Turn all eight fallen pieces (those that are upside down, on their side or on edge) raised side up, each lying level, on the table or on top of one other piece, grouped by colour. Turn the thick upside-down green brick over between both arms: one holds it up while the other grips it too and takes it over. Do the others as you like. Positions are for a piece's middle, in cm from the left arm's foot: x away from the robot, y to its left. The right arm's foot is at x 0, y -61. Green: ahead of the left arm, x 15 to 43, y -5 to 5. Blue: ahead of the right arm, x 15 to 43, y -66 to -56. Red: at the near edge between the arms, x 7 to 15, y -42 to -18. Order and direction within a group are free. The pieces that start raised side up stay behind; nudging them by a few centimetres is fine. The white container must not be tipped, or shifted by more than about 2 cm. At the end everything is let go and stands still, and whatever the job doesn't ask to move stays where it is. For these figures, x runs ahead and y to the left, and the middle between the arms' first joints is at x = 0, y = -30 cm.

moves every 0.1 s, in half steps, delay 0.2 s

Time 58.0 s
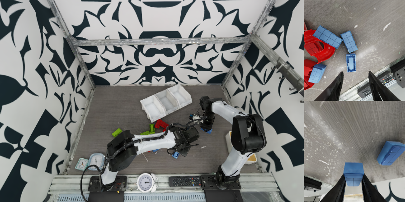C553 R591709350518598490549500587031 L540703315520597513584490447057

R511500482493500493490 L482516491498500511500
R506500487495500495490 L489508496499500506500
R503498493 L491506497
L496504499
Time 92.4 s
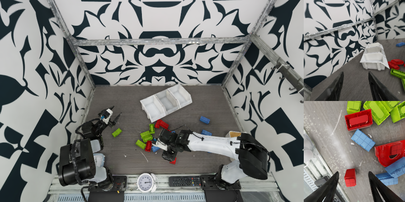C553 R521705312480598506544504590069 L449668363561496579576534444056

R462482551492542491500
R465484544495536493500
R462486549495538493500
R465486548492542491500
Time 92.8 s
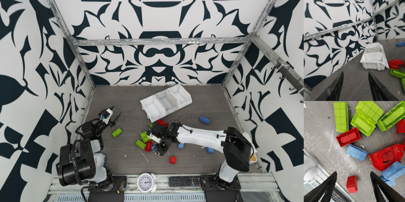C553 R512703319483598506560505580073 L450668363561496579576534444056

R467486546493536493500
R466490550493540493500
R471492545492540489500
R471492543494536491500
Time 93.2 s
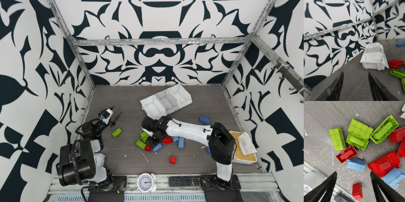C553 R504703326486599506573507568073 L450668363561496579576534444056

R478498538494534491500
R489500530492530489500
R489498530494528491500
R492500528495526493500
